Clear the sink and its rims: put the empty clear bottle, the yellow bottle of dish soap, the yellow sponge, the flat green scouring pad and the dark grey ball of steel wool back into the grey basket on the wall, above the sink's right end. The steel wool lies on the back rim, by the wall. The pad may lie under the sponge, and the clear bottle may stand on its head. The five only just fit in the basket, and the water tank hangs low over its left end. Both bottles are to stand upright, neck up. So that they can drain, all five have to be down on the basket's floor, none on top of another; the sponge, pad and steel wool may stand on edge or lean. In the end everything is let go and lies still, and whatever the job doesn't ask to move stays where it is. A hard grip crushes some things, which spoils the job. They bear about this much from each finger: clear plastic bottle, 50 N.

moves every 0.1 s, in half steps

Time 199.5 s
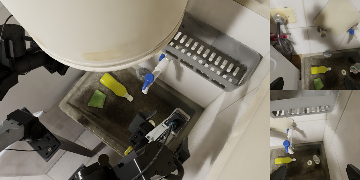C572 R522641275554556563575503434092 L449661340556555562574501433093

R502510505
R502518510
R507534518503502499500
R510544526
R515574535502502501500
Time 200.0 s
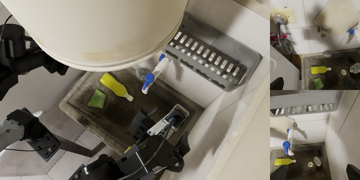C572 R524647279553554565576503435092 L449661340556555562574501433093

R517592542504502502500
R517624542499502506500
R517640542498502510500
R516648538495502511500
R514650534495502511500
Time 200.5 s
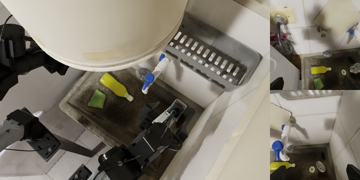C572 R528672290551553567577505437092 L449661340556555562574501433093

R510644528495502511500
R505638524495502511500
R503628519495502511500
R499624517493502510500
R498620514493502510500
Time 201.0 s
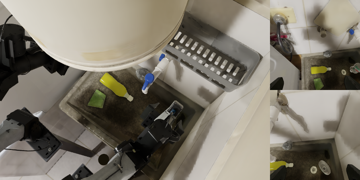C572 R530699296548556568578508438092 L449661340556555562574501433093

R496618514494502508500
R493616512494504508500
R489616510493504510500
R487616510493504510500
R486614511496504509500
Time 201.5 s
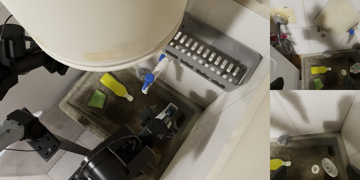C572 R529723300545559567578511438092 L449661340556555562574501433093

R484616517496504509500
R487612525497506507500
R489610536499508502500
R485614539500510500500
R470624548498510499500
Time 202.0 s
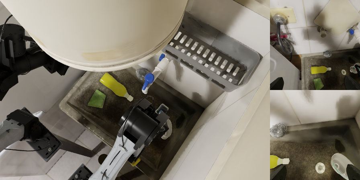C572 R523748307543561566577513438092 L449661340556555562574501433093

R460628557497512497500
R447604577498510490500
R441580590498508484500
R443540611501508478500
R446516618501506477500
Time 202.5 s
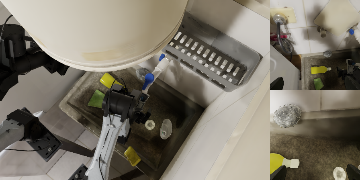C572 R507768327543561567581506442092 L449661340556555562574501433093

R458490621508506477500
R470480620510506478500
R490490603507506483500
R502498590507506488500
R522512564506506492500
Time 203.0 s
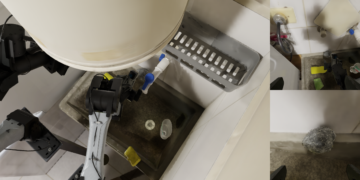C572 R501766352547552571583502444092 L449661340556555562574501433093

R532522547505508493500
R525520522502506494500
R517514505500504496500
R517508496498504495500
R516506498498504495500
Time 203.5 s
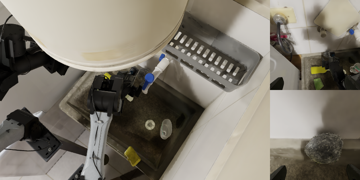C572 R502768357548550572582502443092 L449661340556555562574501433093

R515506500498504495500
R513506499498504495500
R512506497
R509506495
R505502498
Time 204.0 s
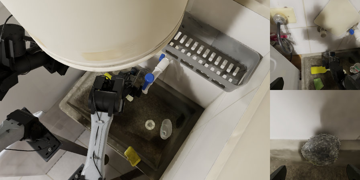C572 R503769357550550571582500442092 L449661340556555562574501433093

hold
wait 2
R507500494
R514502489
R517506496
R515512506
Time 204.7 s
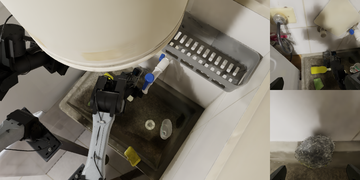C572 R507769356552549570580499440092 L449661340556555562574501433093

R513520521
R514522532
R516522538503494503500
R516524539503494503500
R511522535500494504500
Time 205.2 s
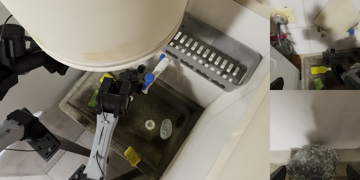C572 R512773362553549569580499440092 L449661340556555562574501433093

R506520531500494504500
R501512518501494503500
R497508507501494503500
R494506504501494503495
R491502507501494503495
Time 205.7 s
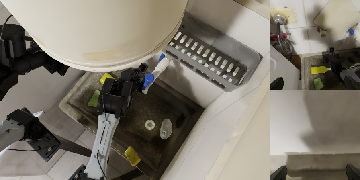C572 R514775364553549569580499440089 L449661340556555562574501433093

R491502507501494503494
R491502505501494503494
R493502506501496503494
R494502504501496503494
R497500503501498503494
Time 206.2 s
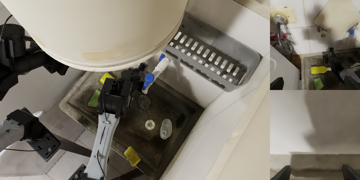C572 R513776365551550571581500442079 L449661340556555562574501433093

R498500499499500502494
R500500500500500500494
R501500498500500500494
R501500498500500500494
R501500498500502500494
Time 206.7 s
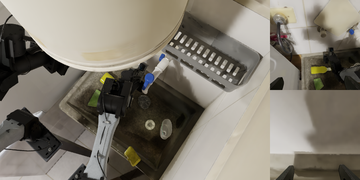C572 R512776365550550571582500442068 L449661340556555562574501433093

R501500498500502500494
R501500498500502500494
R501500498500502500494
R501500498500502500494
R501500498500502500494
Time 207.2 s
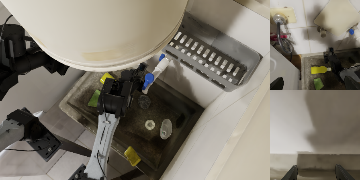C572 R512776365550550571582500442057 L449661340556555562574501433093

R501500498500500500494
R501500498500500500494
R501500498500500500494
R501500498500500500494
R501500498500500500494
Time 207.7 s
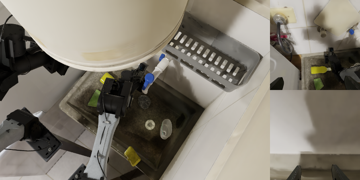C572 R512776365550550571582500442047 L449661340556555562574501433093

R501500498500500500494
R501500498500500500494
R501500498500500500494
R501500498500500500494
R501500498500500500494
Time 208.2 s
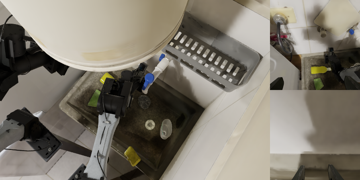C572 R512776365550550571582500442036 L449661340556555562574501433093

R501500498500500500494
R500498500500500500494
R500498500500500500494
R501498503500500500494
R501498503500500500494
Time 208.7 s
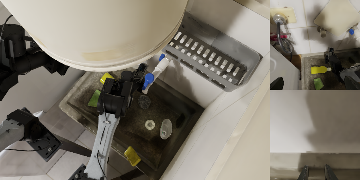C572 R512776365550550571581500442025 L449661340556555562574501433092

R501498503500500500494
R501498503500500500494
R501498503500500500494
R501498503500500500494
R501498503500500500494
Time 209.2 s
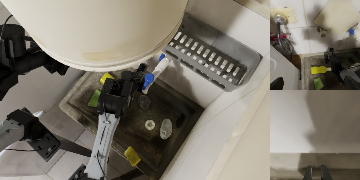C572 R512776365550550571581500442014 L449661340556555562574501433092

R499498502500500500495
R498498504502500501495
R500498504502500501495
R500498504500500500495
R498496504
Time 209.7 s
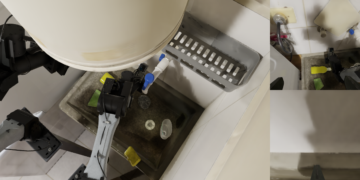C572 R512776365550550570581500442000 L449661340556555562574501433092

R500496504
R500494504
R500494504
R500494504
R500496504
R500494504
R500496504
R499496502
R499496502
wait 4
R494492493503500499518
R487488484503500499518
R477486462501502503529
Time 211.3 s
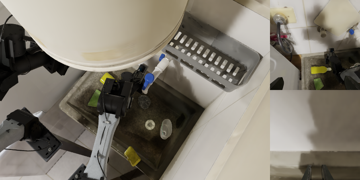C572 R512776362550550570581500442023 L449661340556555562574501433092

R470484448498506506520
R467486416489510515528
R465490389479514524519
R478494364469518530527
R487496355466522533519
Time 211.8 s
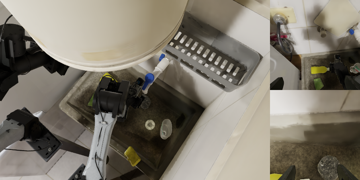C572 R506777339547569555577499436069 L449661340556555562574501433092

R493494371471520531528
R501494387478520532519
R503494412484516526509
R502492429489514521500
R498492460494508515500
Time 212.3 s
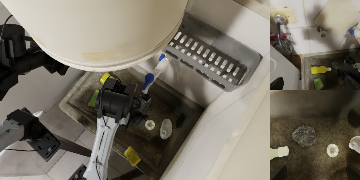C572 R507776318541583537568498427092 L449661340556555562574501433092

R495494481498502510500
R494494493
R494496493
R496496494
R496496494
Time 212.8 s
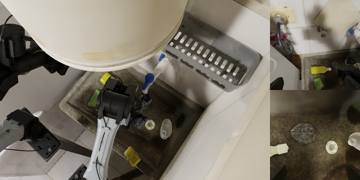C572 R507776317539585536567500426092 L449661340556555562574501433092

R497496497
hold
hold
hold
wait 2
R503508503500514500500
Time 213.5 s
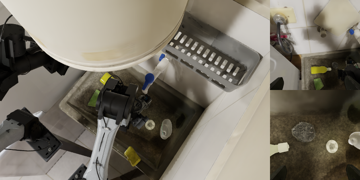C572 R506775316538585536567501426092 L449661340556555562574501433092

R503516508501528503500
R505530518503556503500
R508542521505578504500
R504552532510588502500
R503562534513594499500
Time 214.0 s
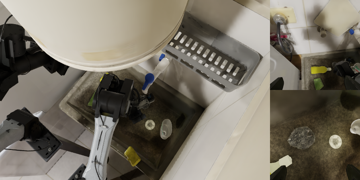C572 R507780322543588519536502407092 L449661340556555562574501433092

R504562537515594496500
R503558538518594495500
R505554550523584492500
R507552560527572492500
R504542537521548492500
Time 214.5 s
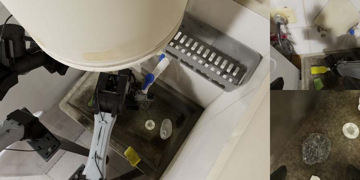C572 R508788336547588505486513402092 L449661340556555562574501433092

R500534504510528491500
R497530481500514491500
R495532476494506493500
R495530476492502492500
R495530476492500492500
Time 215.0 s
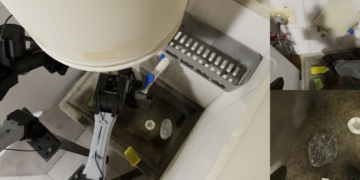C572 R508789337549587504477518404092 L449661340556555562574501433092

R494524478493498495500
R499514487
R502502496
hold
hold
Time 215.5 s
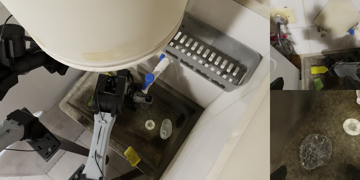C572 R507792334551586502477516404092 L449661340556555562574501433092

hold
hold
R504512502
R507522503
R514534502
R522540501
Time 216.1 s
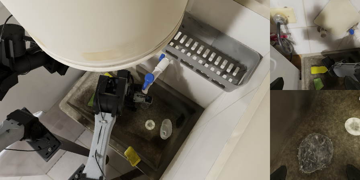C572 R507795335551586502478515404092 L449661340556555562574501433092

R527540503
R535540504
R533536504
R529530504
R518518503
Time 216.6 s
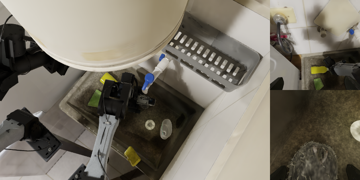C572 R512803334551586502478515403092 L449661340556555562574501433092

R513508506
R509500508502500501495
R509500508502502501495
R509500504502502501494
R507502499502502501494
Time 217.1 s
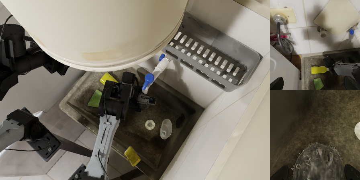C572 R513803336551586503479516404085 L449661340556555562574501433092

R506504496499502502494
R502504494499500502494
R501502498499500502494
R498500499499500502494
R497500501499500502494
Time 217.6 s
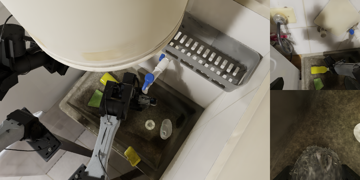C572 R514804335551586502478516404074 L449661340556555562574501433092

R497500501499500502494
R498500504502500501494
R498500504502500501494
R497500501500500500494
R499500502500500500494
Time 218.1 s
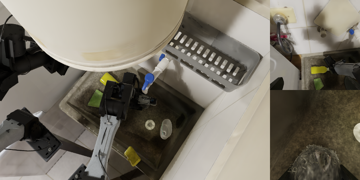C572 R513804335551586502478516404063 L449661340556555562574501433092

R499500502502500501494
R499500502502500501494
R498500499500500500494
R498500499500500500494
R498500499500500500494
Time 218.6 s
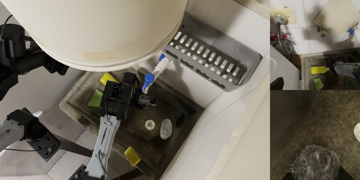C572 R513804335551586502478516404057 L449661340556555562574501433092

R500500500500500500495
R501500498500500500495
R500500500500500500507
hold
hold
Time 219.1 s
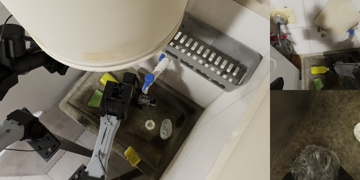C572 R513804335551586502478516404057 L449661340556555562574501433092

hold
R498488495
R495478491
R492456488503500499500
R491434496
R491400507511496496500
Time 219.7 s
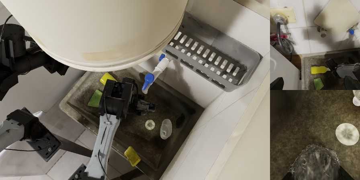C572 R511803326550587498478511403057 L449661340556555562574501433092

R489372519514494493500
R488358508513490490500
R484356491511484490500
R485358465505480489500
R489358450501478487500
